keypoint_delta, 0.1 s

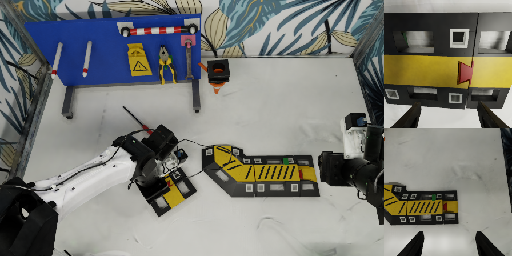R 315 642 257, 1 82 58, 100 0 -2, 64. L -133 799 256, -2 100 7, 56 7 -83, 69. Camera 861, -2 88 48, 100 2 0

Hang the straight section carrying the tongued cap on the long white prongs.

R500500500505500500496499500 L499512499500499487497503495
